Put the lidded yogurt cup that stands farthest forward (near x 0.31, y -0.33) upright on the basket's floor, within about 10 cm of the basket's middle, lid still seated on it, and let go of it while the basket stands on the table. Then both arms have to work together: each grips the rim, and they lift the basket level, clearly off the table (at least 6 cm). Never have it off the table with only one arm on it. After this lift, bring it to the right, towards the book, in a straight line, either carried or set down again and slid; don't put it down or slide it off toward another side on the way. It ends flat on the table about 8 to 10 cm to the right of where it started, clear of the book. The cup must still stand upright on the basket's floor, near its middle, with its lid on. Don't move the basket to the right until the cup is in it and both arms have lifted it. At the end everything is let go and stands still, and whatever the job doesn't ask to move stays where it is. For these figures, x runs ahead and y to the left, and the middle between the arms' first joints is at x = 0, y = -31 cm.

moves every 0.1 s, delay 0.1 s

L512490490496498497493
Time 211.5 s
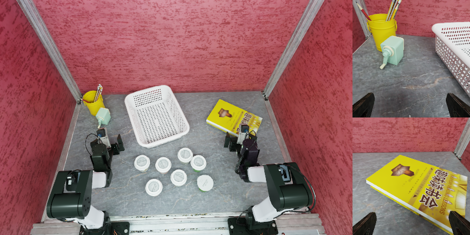C555 R581719386504531595600497497093 L426720379488532594599498513093

L524480480492495494493
L533473476490493493500
L531476477488490492500
L525491478483488493500
L511508481483488496500
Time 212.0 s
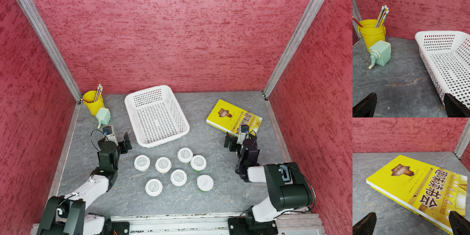C555 R581719386504531595600497497093 L440708375491536593599491513087

L512508481483488496500
L517504482485487496500
L528494483487488494500
L518494487491490496500
L515501487489488497500
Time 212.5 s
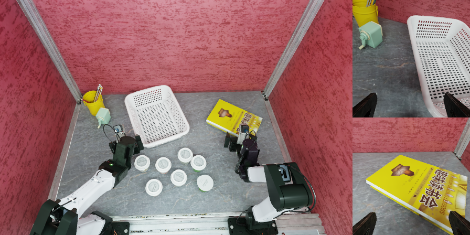C555 R581719386504531595600497497093 L453706370489551585597485521087

L518506486487487497500
L530501487487488496500
L520499489491490497500
L516501489490489497500
L519504488489488497500
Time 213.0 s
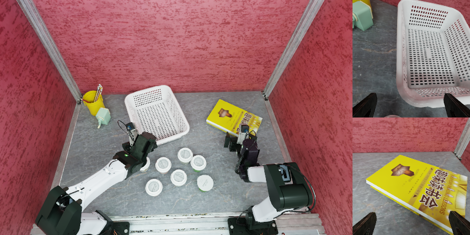C555 R581719386504531595600497497093 L466706367488562577594482530087

L530503490488488497500
L521502490491491498500
L517504489491490498500
L519505489490489498500
L530505491489489497500
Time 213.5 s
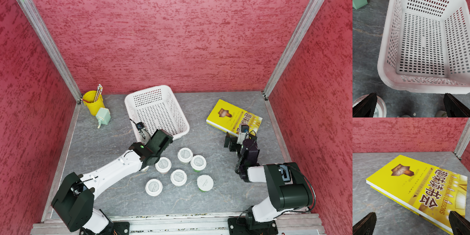C555 R581719386504531595600497497093 L479707366486572568589479540087

L522505491491492498500
L519508488490492498500
L521509488488491498500
L534509490487491497500
L524509489489494498500
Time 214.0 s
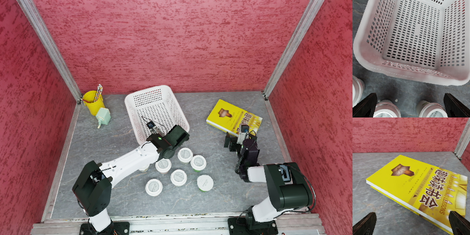C555 R581719386504531595600497497093 L493708366487579560584477549087

L521512486489493499500
L520512486488492499500
L528511489488492498500
L522512487489494499500
L513513485489495500500
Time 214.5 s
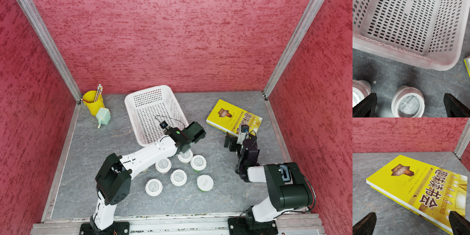C555 R581719386504531595600497497093 L508711366491585551578474557087

L509510486490495501500
L510509489491495501500
L509509489492496502500
L504510488493497503500
L501508489493497504500
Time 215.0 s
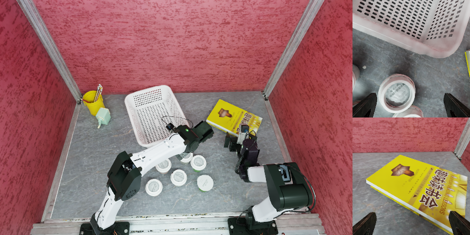C555 R581719386504531595600497497093 L516714365493590544574475563087

L501507490494498503500
L502506491495498503500
L501507490495498504500
L500506491495498504500
L498506492495499504500
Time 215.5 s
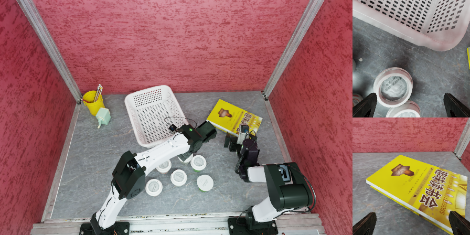C555 R581719386504531595600497497093 L519715364494591541572476565087

L493505492496499505500
L492504493497499505500
L492504494497499505500
L493504494497499505500
L494503494498500505500
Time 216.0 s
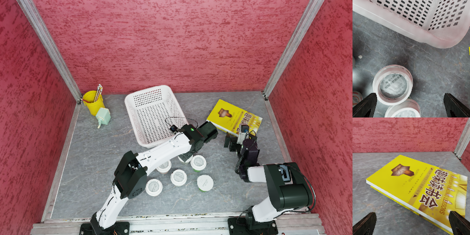C555 R581719386504531595600497497093 L520715363493592539572477566087

L495503496498500503500
L496501497
L498500499
hold
hold
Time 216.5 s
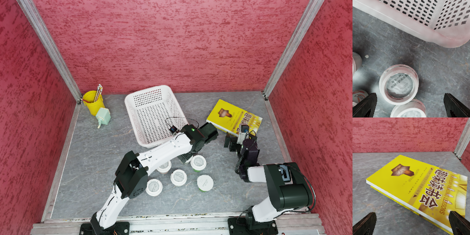C555 R581719386504531595600497497093 L518716361491593536572481567087

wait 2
L499514498497500504500
L497525496493500508500
L497532494491500510500
L496531494491500510500
L495523495492500508500
L496515497493500506500
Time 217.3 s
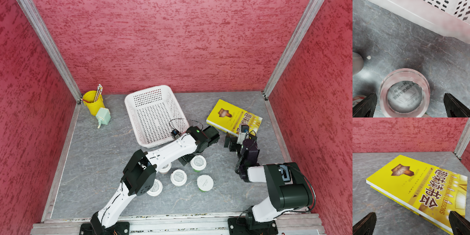C555 R581719386504531595600497497093 L518726360481594529573494568087

L496511498494500504500
L495509498495500504500
L495509497496500503500
L496509498497500502500
L496510499
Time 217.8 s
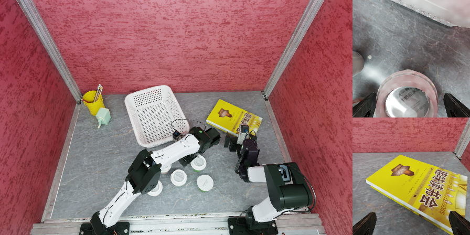C555 R581719386504531595600497497093 L518730360478594525574500568087

L496512500
L496512500
L497510501498500501495
L497508501498500501495
L497508501498500501493
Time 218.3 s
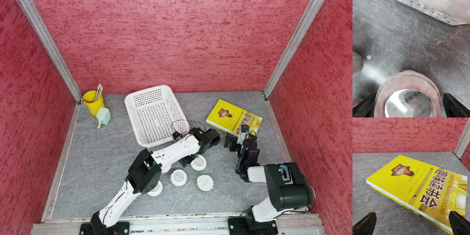C555 R581719386504531595600497497093 L517732360477594525574500568084

L497507501498500501493
L497506501499500500493
L497505501499500500493
L497504501499500500493
L500499501500500500493
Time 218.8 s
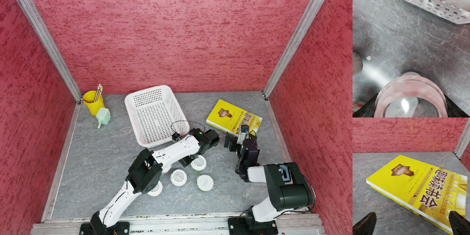C555 R581719386504531595600497497093 L517734359476594523573502568072

L500499500500501500493
L500499500500500500495
L500499500500500500495
L500499500500500500506
hold
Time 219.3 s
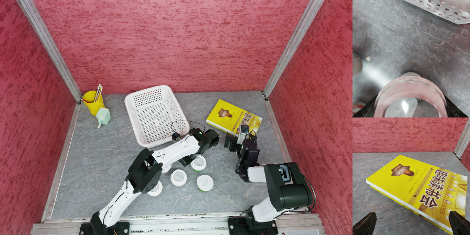C555 R581719386504531595600497497093 L517734360476594523574502568070

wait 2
L500487500501500499500
L500476500502500498500
L499456502504500495500
L499438504507500492500
L495422509510506490500
L495430508510506491500
L492426512512510491500
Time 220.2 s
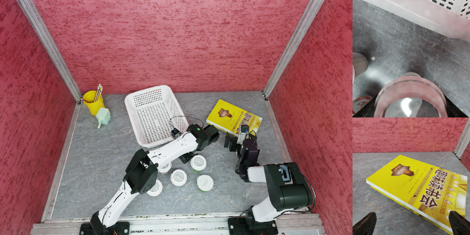C555 R581719386504531595600497497093 L517723361481595526575496566070

L484433523512514494500
L477436534513518496500
L473446542512518498500
L473456543511517500500
L478466539510517502500
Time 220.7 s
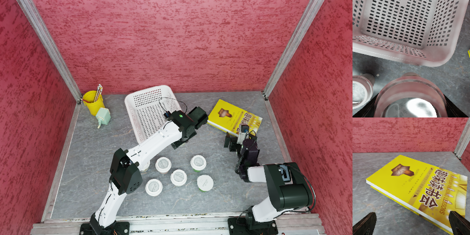C555 R581719386504531595600497497093 L508704371492593537583486554070

L482474538509518501500
L484476539509518500500
L484477541510517499500
L483483541510517499500
L484488540509517500500
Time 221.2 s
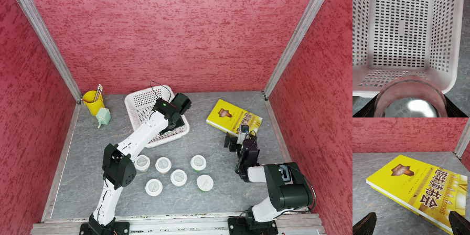C555 R581719386504531595600497497093 L496703385493591540592491538070

L486492539509518500500
L488495539508518500500
L489503539506518501500
L490509539504517501500
L493520537502517502500
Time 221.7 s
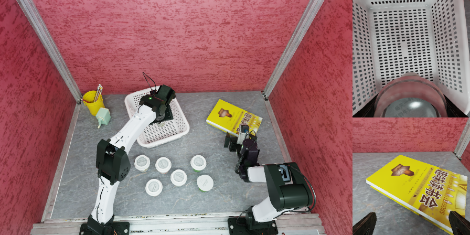C555 R581719386504531595600497497093 L485706397497591542598494521070

L496524535501518502500
L498521533502518501500
L501520529502514500500
L503518526502510499500
L505516522502506499500
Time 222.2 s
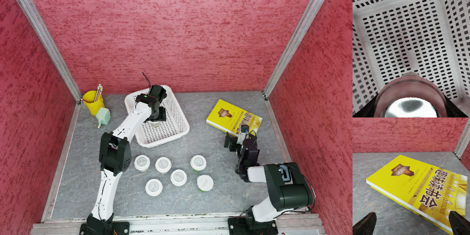C555 R581719386504531595600497497093 L478722406498594534600501505070

L507508518503504498500
L506504514503503498500
L506501512503502498500
L505501512503501498500
L505503511503500498500
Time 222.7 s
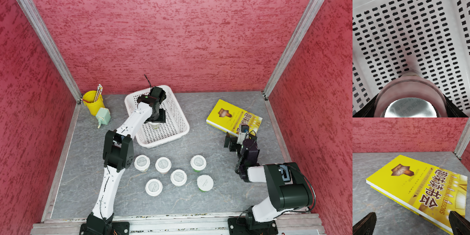C555 R581719386504531595600497497093 L478729409498595530600502501070

L505501509503500498500
L505500509503500498500
L505499509504500498500
L505500510504500498500
L505503510504500498500
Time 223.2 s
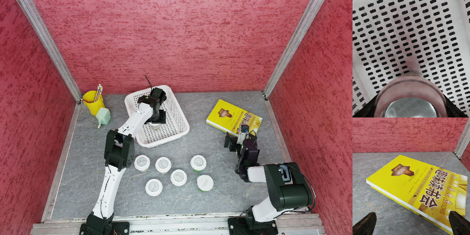C555 R581719386504531595600497497093 L478732409498596528600502501070

L505503509504500498500
L505503509504500498500
L504503508503500498500
L504503507503500499500
L504503507
L504503506
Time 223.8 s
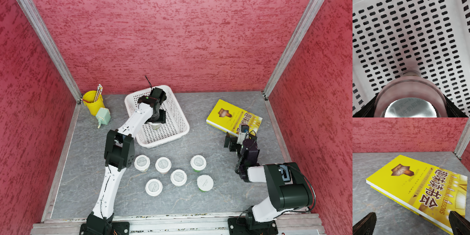C555 R581719386504531595600497497093 L478732410498596529600502501070

L503503506
L502503503
L502502501
L501502500
L501502499
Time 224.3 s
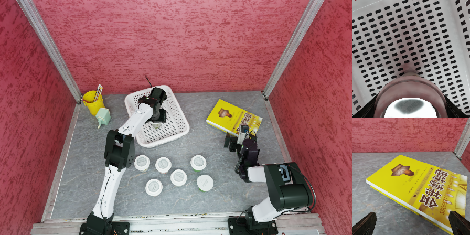C555 R581719386504531595600497497093 L479732412499595532600501501070

L501502498
L500502499
L500502499
L500502499
L500502499
L500502499
L500502499
L500502499
L500502499
L499502499
L499502499
L499502499
L500502499
L500502499
hold
R491493504497498500500 L499502499499500500525
R482485508494496499500 L499501499499500500525
R472477515492495499495 L500499499500500500515
R464471519492494499495 L501489501
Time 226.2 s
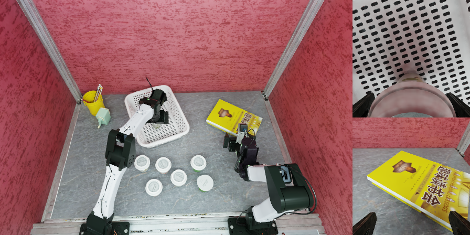C555 R579718387502535594600496500092 L479736411498596530600502501093

R468480516490495499500 L501484503503500498500
R469491512487496499494 L501483503503500498500
R468495511485496498494 L502484503503500498500
R467494512487496498500 L502484503503500498500
R465498514486496498494 L502472500503500498500
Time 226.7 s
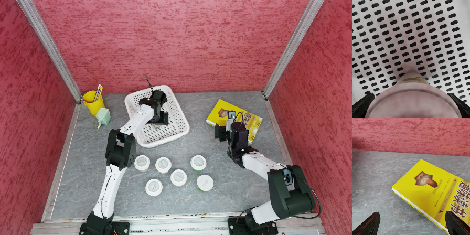C555 R563709395493544590599495510083 L478737411498596529600502501093

R465503514485496498494 L502461497503500498500
R466504513485496498500 L502455496503500498500
R465502513486496498494 L499451494503498499500
R465502513487496498494 L496453491502497500500
R465503513487496498500 L494457488501495501500
